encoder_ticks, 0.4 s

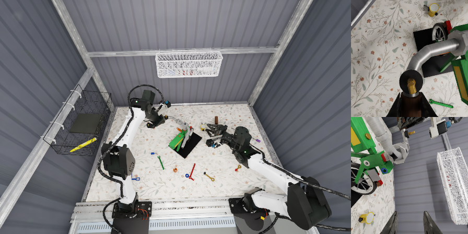R joints 19 70 35 26 -25 -78, 342 -113 239, 71 69 -13, 28 -10 95, 34. L joints -14 108 108 -66 19 37, 416 144 218, 30 -41 -86, -81 -58 -1, 23. Camera -118 74 898, 64 -1 -77, -3 -100 -1
2264,2841,2441,2345,1760,1157,34,1890,3280,3279,1301,2268,2464,23

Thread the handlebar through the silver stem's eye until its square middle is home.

2264,2841,2441,2345,1760,1157,34,1890,3281,3276,1296,2272,2466,0
